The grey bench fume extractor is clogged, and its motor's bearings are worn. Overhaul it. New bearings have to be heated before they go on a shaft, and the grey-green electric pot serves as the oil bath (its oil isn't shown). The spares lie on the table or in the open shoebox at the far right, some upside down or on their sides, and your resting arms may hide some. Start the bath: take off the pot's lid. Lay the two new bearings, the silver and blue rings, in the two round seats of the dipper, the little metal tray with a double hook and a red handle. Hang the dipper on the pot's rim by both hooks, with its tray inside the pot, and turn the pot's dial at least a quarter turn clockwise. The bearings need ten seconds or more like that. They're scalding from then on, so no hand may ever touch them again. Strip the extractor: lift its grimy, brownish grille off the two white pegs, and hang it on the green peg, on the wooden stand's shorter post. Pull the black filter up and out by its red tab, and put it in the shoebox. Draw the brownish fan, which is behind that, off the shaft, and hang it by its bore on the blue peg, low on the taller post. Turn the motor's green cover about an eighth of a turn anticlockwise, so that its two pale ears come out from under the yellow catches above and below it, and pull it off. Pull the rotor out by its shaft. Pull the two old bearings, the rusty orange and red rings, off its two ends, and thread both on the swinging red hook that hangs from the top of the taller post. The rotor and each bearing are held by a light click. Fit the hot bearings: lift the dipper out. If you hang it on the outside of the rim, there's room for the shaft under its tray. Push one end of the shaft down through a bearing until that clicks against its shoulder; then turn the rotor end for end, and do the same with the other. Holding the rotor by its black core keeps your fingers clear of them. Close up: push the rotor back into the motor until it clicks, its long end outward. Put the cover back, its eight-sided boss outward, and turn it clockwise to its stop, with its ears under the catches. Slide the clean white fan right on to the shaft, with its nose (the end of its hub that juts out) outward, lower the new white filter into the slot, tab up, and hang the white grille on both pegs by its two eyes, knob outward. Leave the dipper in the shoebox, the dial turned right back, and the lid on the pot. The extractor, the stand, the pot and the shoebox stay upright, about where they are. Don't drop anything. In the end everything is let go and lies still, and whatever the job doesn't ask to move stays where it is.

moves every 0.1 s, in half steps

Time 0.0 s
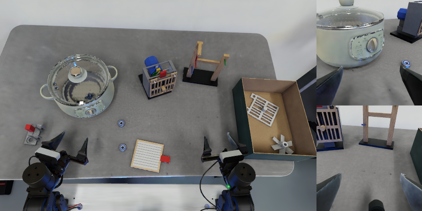C564 R566687308486527595599502515087 L435687305527526593596498473087

L498484521493498501482
L495470544489494503482
L490430579487490507490
L487406602486486508500
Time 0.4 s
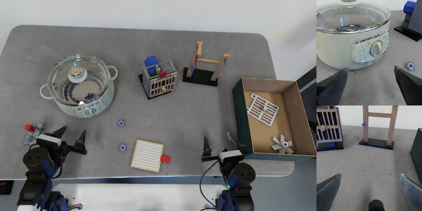C564 R566687308486527595599502515087 L434683314523539589597497477070

L485404611481486507500
L484414607477484508500
L486424603472486508500
L486428600470486507500
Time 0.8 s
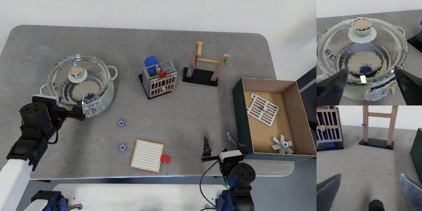C564 R566687308486527595599502515087 L432666335513554583599499486070

L487440585473486507500
L489452569476488507500
L493480551484492504500
L497504540491496503500
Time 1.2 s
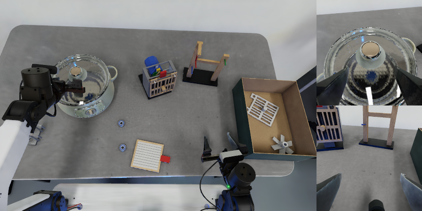C564 R566687308486527595599502515087 L431660348506564576600500492070

L499514531
L501508530
L500498523
L500492514
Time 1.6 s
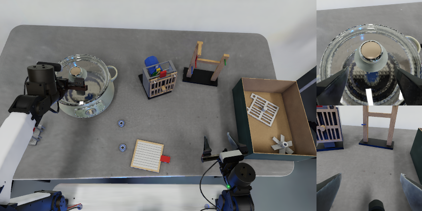C564 R566687308486527595599502515087 L431663351506566575600501492070

L498488510
L498490510
L500490508
L498490510
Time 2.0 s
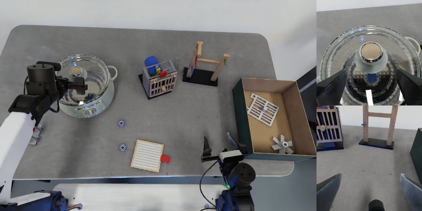C564 R566687308486527595599502515087 L431662351506566575600501492070

L498492507
L499496504
hold
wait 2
L501504510
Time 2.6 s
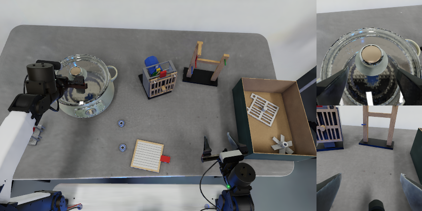C564 R566687308486527595599502515087 L431662352506565576600501492070

L502510520501500501500
L504518527
L505522531
L505524534
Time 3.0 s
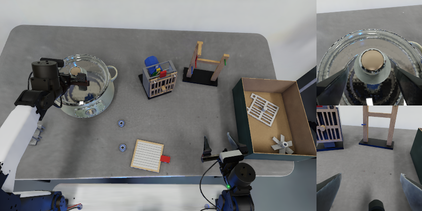C564 R566687308486527595599502515087 L431666357505565576600501493070

L505524534
L504518527
L504514521
L504508513
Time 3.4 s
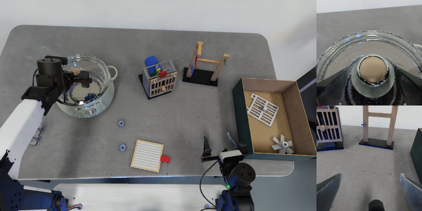C564 R566687308486527595599502515087 L431669362505565576600501493070

L504506507
L503502503
L504502501
L503502500500500500460
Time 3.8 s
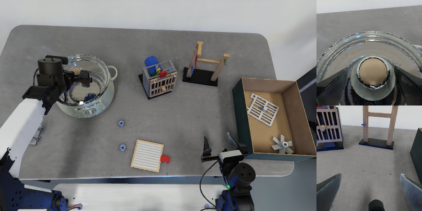C564 R566687308486527595599502515087 L431669363505565576600501493063

L503502500500500500460
L503502500500500500460
L500502500500500500460
L500502500499500501460
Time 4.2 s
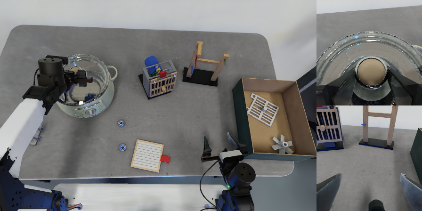C564 R566687308486527595599502515087 L432669363505565576600501492045

L500502500500500500460
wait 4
L500478500
L500454500
L477444505500494500490
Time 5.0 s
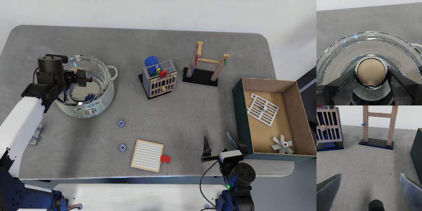C564 R566687308486527595599502515087 L431669361504568573600501493045

L454436516506488500490
L413440540511476500490
L382452553514468500490
L366458560513462502490
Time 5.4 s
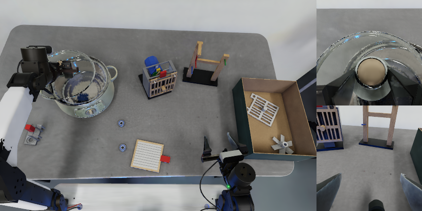C564 R566687308486527595599502515087 L415666367493570572600502508045

L367452561513464502490
L376442564514466500490
L376440564516466499490
L372454557514464500490
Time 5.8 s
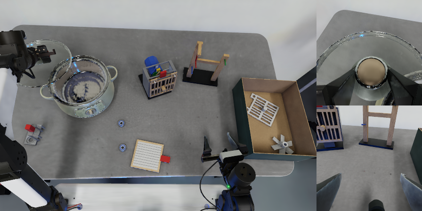C564 R566687308486527595599502515087 L391663378477569569595501531045

L368466550513464502490
L372496535511464503490
L377520522511464503490
L394548505511468503490
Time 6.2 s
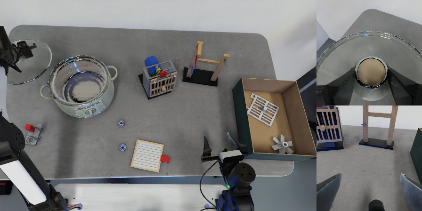C564 R566687308486527595599502515087 L369671382462570561586502551045

L408558497514472503490
L428566486515476505490
L441574482515480507490
L458562485515486507490
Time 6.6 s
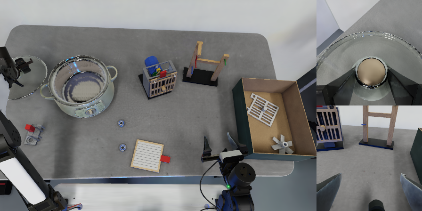C564 R566687308486527595599502515087 L358693375455571554578502563045

L470544492515492507490
L479518507517496509490
L483504520517498509490
L486500517514498506490
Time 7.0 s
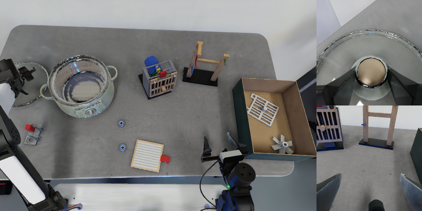C564 R566687308486527595599502515087 L356701374452568556576501565045

L491500511510498504490
L494494508507500502490
L496494507
L497494506503500500521
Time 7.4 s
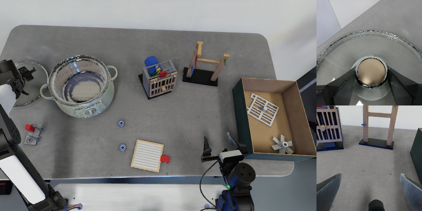C564 R566687308486527595599502515087 L355701375451566557576501565046

L497494506503500500521
L497494506503500500518
L497500503
hold
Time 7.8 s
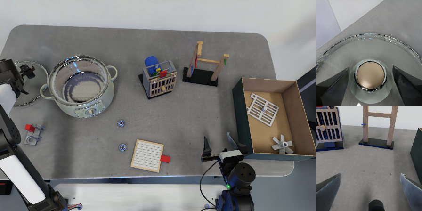C564 R566687308486527595599502515087 L355700376450565558576500565064

hold
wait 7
L514482483
L527466468
L533430468501500501485
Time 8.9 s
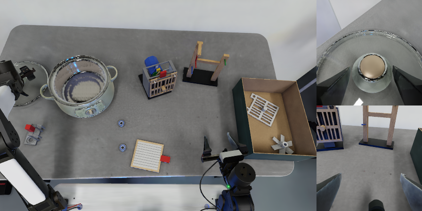C564 R566687308486527595599502515087 L357697372451566558576500565062

L531406481501500501485
L525386498497504503491
L521374513491510503500
L532372513483522505500
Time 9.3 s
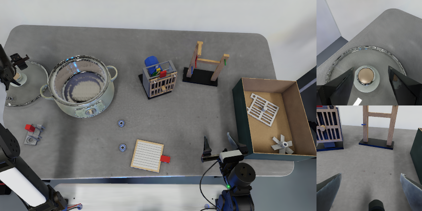C564 R566687308486527595599502515087 L361674374452565559578501562050

L549380502473534507500
L572404486462550509500
L585424473453562512500
L593458463450570515500
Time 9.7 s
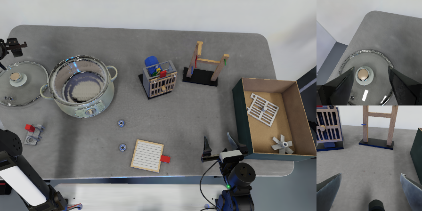C564 R566687308486527595599502515087 L373653373465574558593516534050

L596478455452574513500
L596492452456576512500
L593500449459576512500
L594508448462578512500
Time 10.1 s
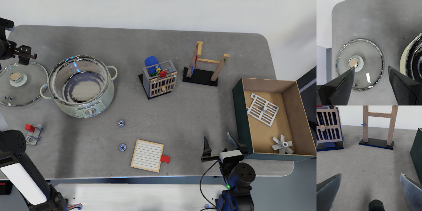C564 R566687308486527595599502515087 L389650364484586549595527485050

L594514445466580511500
L596520444469580508500
L596520441472582508500
L596522438474582505500
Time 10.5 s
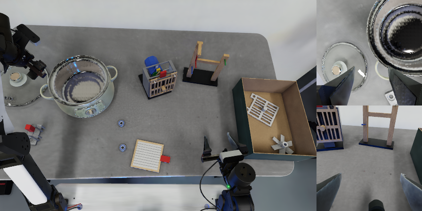C564 R566687308486527595599502515087 L405653355500594535574524437050

L594528437476582504500
L596532435477582500500
L597534434479584498500
L599538432480584497500
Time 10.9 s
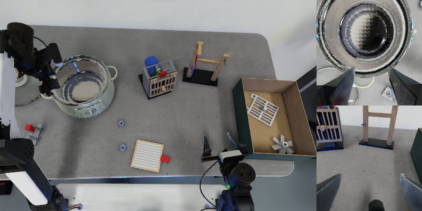C564 R566687308486527595599502515087 L421660344513598518534513407050

L597542431480584494500
L597544428482582490500
L597546425483582488500
L599550424485582484500
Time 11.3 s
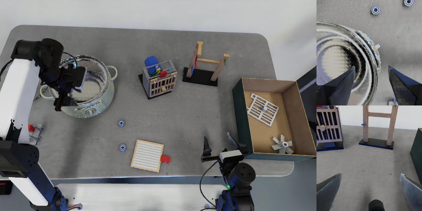C564 R566687308486527595599502515087 L439669332521598497485500401050

L599552424485582481500
L599558424485580479500
L599560421485580479500
L596566421485576476500
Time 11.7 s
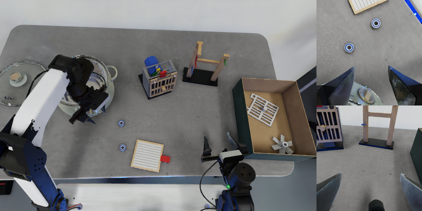C564 R566687308486527595599502515087 L457682319525594476439496421050

L592572422485572476500
L575570433486558477500
L560564442489546480500
L537550458493526487500
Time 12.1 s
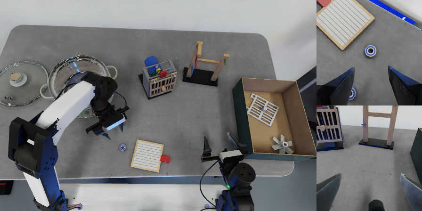C564 R566687308486527595599502515087 L470695309525589461416499446050

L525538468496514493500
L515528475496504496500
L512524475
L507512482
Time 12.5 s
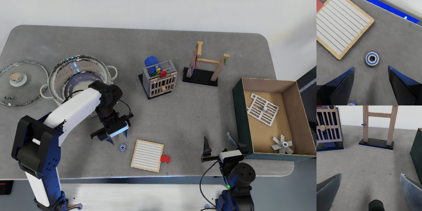C564 R566687308486527595599502515087 L472701306525588460414501449050

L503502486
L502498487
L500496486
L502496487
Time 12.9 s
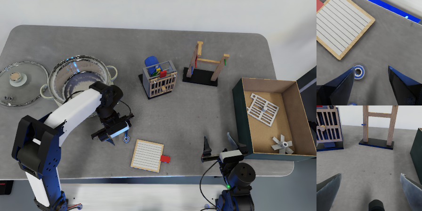C564 R566687308486527595599502515087 L473702306525588460414502449050

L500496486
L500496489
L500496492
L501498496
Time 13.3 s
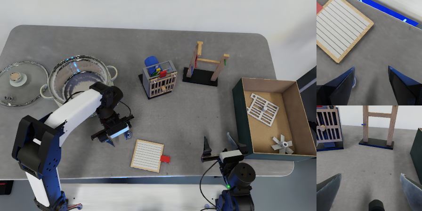C564 R566687308486527595599502515087 L473702304525587458414500449050

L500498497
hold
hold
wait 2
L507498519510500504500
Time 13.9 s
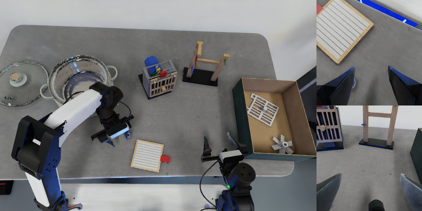C564 R566687308486527595599502515087 L473701304525587458414500449050

L512498536518500510500
L519496557529500516500
L522500565534500520500
L516502554528500517500
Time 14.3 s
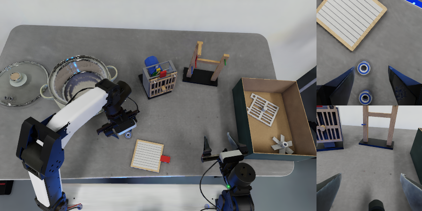C564 R566687308486527595599502515087 L477700313517595473413501450050

L509504538518498513500
L502504523510498507500
L501504513506500503500
L500502508
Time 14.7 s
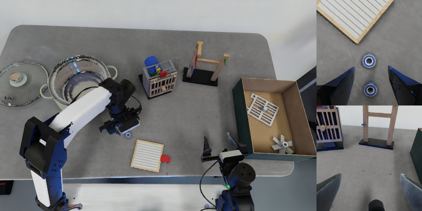C564 R566687308486527595599502515087 L478700316514597478414501449050

L501502507
L501504507
L501504507
L500502506
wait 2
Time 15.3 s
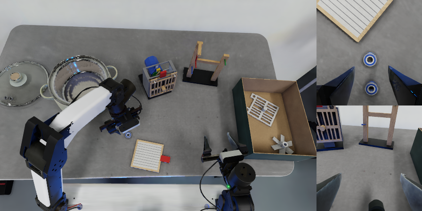C564 R566687308486527595599502515087 L478700316513597479414501450050

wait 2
L504518499
L509536497
L509548492
L507548490
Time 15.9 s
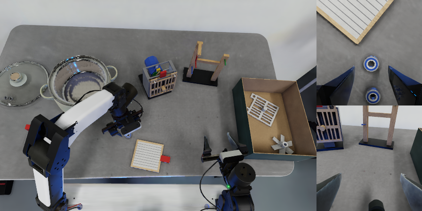C564 R566687308486527595599502515087 L479706316513597479413501450050

L507536493
L506526494
L503514497
L500506497
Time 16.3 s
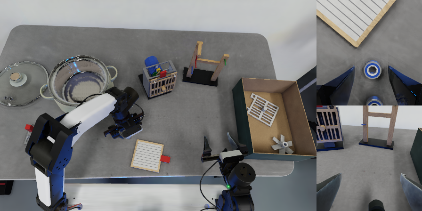C564 R566687308486527595599502515087 L480711315513597479413501450050

L500502497499498501460
L499502496499498501460
L499502496499500501463
L497502497499500501473
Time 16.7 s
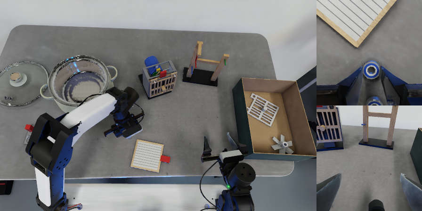C564 R566687308486527595599502515087 L480711315513597479414501450027

L497500497499500501473
L500500497499500501473
L500500497
L499500499
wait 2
L500478500
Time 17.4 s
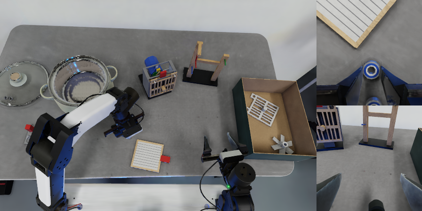C564 R566687308486527595599502515087 L479710315513597478414500450027

L499454499
L484422498501490499490
L469400497501480499490
L431402500501468499490
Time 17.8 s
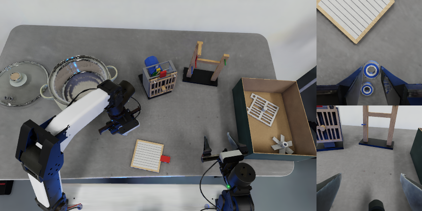C564 R566687308486527595599502515087 L475697314514597480418500443027

L402414497499462499490
L383430499499458499490
L381440498499460499490
L378450498500462497490
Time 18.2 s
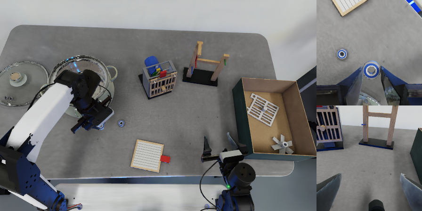C564 R566687308486527595599502515087 L453684315518597485436500423027

L376456498500464497490
L374464499500466497490
L373468501500466497490
L373472504503468497490
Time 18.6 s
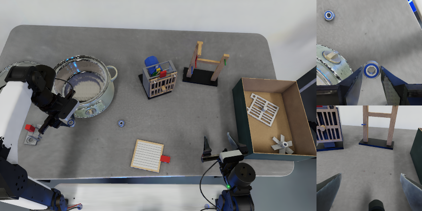C564 R566687308486527595599502515087 L427678315522597489458499409027

L373476504503470497490
L373486504503472497490
L371494505501472499490
L370500506503474500490
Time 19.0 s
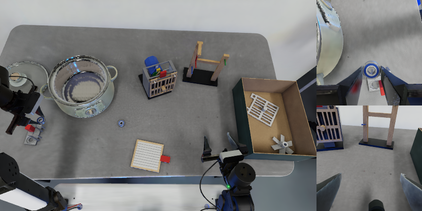C564 R566687308486527595599502515087 L402676316524597494479499402027

L370506506503474500490
L388526505503482500490
L411544506503488500490
L456566506
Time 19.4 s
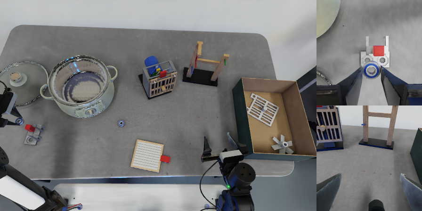C564 R566687308486527595599502515087 L383683316526597497492499400027

L489578505
L506582506
L504578510506502503490
L501560510506500503490
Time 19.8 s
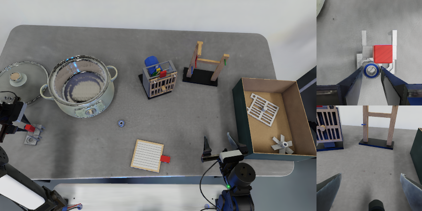C564 R566687308486527595599502515087 L384698316526596497491499400027

L498548510
L497536508
L498532507
L498518507
